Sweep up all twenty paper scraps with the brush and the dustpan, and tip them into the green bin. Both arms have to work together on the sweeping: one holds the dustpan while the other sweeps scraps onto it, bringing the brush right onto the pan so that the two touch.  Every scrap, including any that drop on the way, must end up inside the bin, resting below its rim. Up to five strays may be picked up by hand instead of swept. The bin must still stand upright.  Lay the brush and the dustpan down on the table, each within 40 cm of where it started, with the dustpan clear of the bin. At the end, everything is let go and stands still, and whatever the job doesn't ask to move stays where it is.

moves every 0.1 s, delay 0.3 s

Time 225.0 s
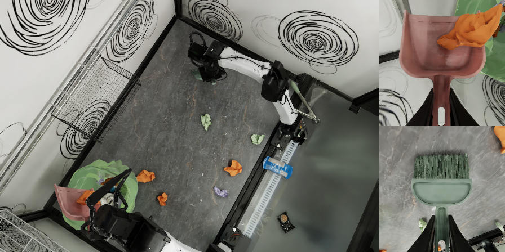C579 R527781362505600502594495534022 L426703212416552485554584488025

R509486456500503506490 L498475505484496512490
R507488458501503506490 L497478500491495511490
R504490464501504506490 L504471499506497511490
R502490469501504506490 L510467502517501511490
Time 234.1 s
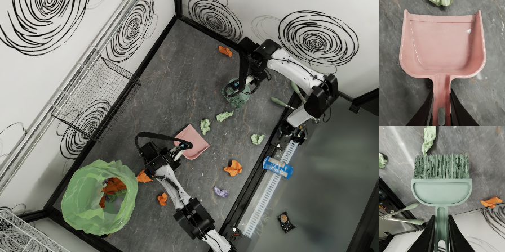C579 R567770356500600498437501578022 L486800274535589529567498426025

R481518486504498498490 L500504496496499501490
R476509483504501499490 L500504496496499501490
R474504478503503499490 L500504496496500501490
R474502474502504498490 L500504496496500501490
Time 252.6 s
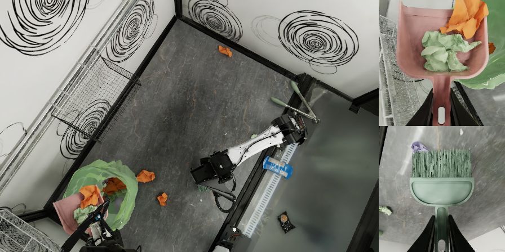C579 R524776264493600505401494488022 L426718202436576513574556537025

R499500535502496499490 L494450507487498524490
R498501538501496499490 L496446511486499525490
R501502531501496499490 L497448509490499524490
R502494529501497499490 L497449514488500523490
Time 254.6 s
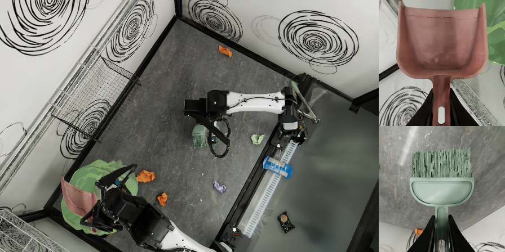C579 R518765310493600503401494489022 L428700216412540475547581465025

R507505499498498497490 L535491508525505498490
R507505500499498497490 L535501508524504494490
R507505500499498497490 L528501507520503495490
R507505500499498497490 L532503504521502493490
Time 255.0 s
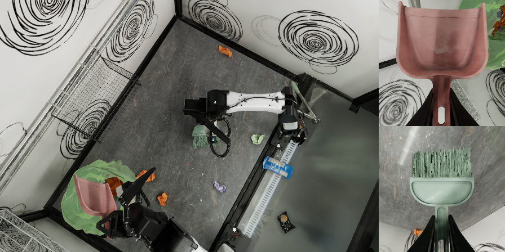C579 R518765310493600502401493487022 L441695215411545492545588483025

R507505500499498497490 L534505502522501491490
R507505500499499497490 L537514499522500487490
R507505500499499497490 L537520497520500485490
R506503500499499497490 L527513498517499489490
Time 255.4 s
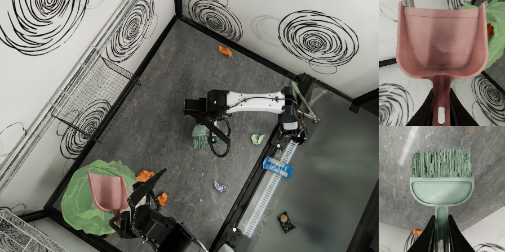C579 R518765310493600502401493487022 L449700217417556502555583493025

R505502500 L525516499514500489490
R505502500 L523518498513500489490
R505502500 L522519496511501490490
R505502500 L523520496510502490490
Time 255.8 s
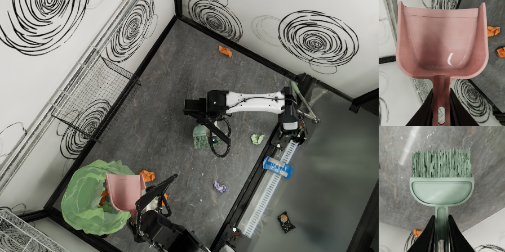C579 R519766310494600502401494487022 L460708216429569510570572500025

R505502500 L523521497509504490490
R505502500 L523522497508504490490
R504502500 L523523498508505490490
R504502500 L523525499508505491490
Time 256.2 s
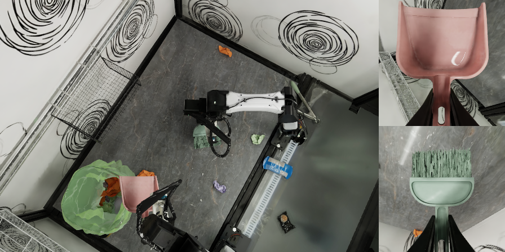C579 R519766310494600501401494486022 L467719214442580515581559501025

R504502500 L522524499508505492490
R504502500 L521525499510503491490
R503501500 L520525499511501491490
L519525500511500491490
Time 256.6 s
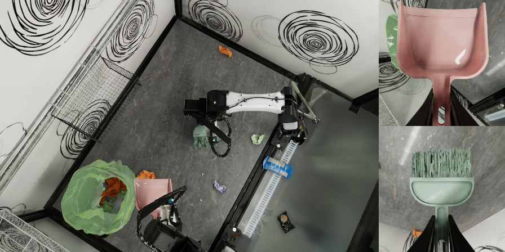C579 R519766309494600501401494485022 L475730211457588519590544499025

L519525501511500491490
L519525502512500492490
L518525501511499492490
L515522502511500494490
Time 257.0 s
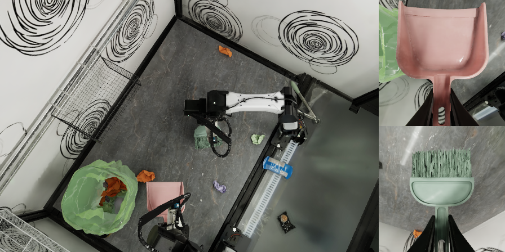C579 R520766309495600501401495485022 L483741208472593522596529501025

L510516504511500497490
L507513505510501499490
L505509506509501500490
L503507506508501501490
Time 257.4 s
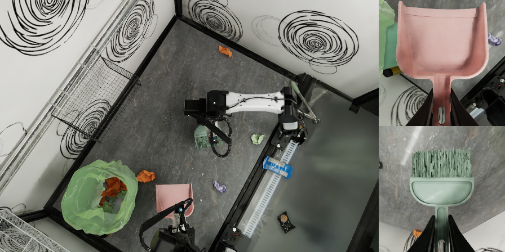C579 R520766309495600501401496485022 L491752205485595527599515504025

L501505505507501502490
L500504505507501502490
L500503505507501502490
R498502501 L498501504505501503490
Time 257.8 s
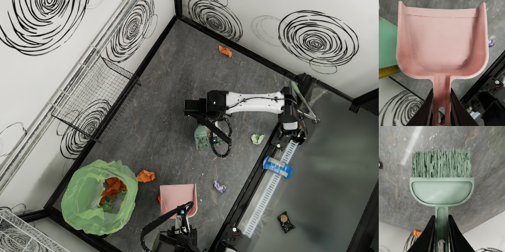C579 R520766309496600501401496485022 L494757205490595531599509505025

R497504502501500499490 L497500503503500504490
R497505502 L496498502502500504490
R497505502 L496498502502500504490
R497505502 L496498503502500504490
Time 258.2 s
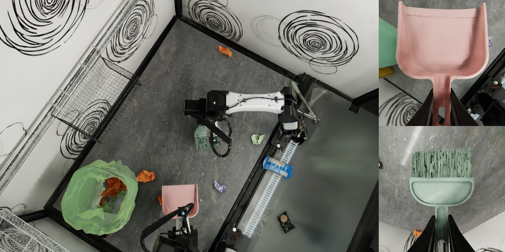C579 R520766309496600501401496485022 L495758204492594533600507505025

R497505502 L496498503502500504490
R497505502 L496498502502500504490
R497505502 L496498502502500504490
R497505502 L496498503502500504490
R497504502 L496498503502499504490
R497503502 L496498502502499504490
R497500502 L496498502502499504490
R497499501 L496498503502500504490
R497498501 L496498503502500504490
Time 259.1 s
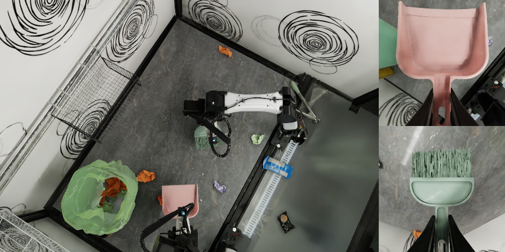C579 R520768310497600501401497485022 L495758204492594533600507504025

R497499501 L496498502502500504490
R497498501 L496498502502499504490
R498499501 L496498503502499504490
R498499501 L496498503502499504490
R498499501 L496498502502499504490
R498499501 L496498502502500504490
R498499501 L496498502502500504490
R505494494502503502490 L504504502504504502490
R513489486503507503490 L512510501505509501490
R520488480503511502490 L521518499506515499490
R525486473503513503490 L526521498506519498490
R527486472503516502490 L528523497506522498490
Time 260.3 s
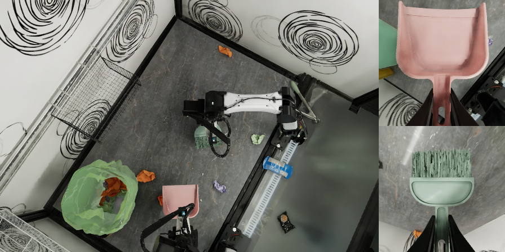C579 R520768310497600502401498486022 L496759204493594533600506503025

R530490474503518501490 L530524497507524498490
R530493475503519500490 L531524497507525497490
R532494475503520499490 L532524496507526496490
R532493474503520499490 L530526497506525496490
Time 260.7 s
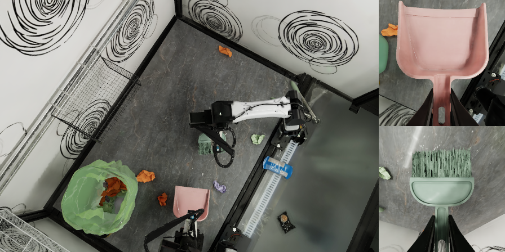C579 R526766301497600505400497494022 L503767201504594535599501487025

R533493474503521500490 L529528496506525496490
R534494474502521500490 L525531497504521497490
R535495474501521500490 L520534497503518498490
R534496474499521500490 L513536500501511500490
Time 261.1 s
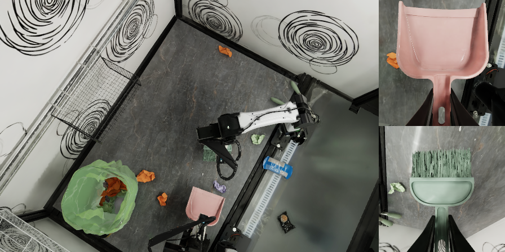C579 R534766292500600508400499509022 L511776198517592535593497464025

R534498473498521500490 L507538501500507501490
R534498472498521500490 L502539502499503503490
R534498471498521500490 L499540502498502504490
R532500471498521501490 L497536502497501506490
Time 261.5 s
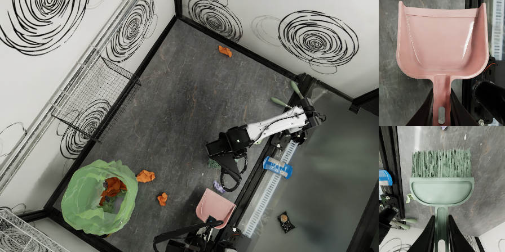C579 R543766283502599510403499524022 L518786197527590533586492450025

R529502472498521501490 L495531502496500507490
R522514477500518499490 L494520501497499506490
R515524481502515498490 L495512500498498504490
R506532487504511498490 L497506500498498502490
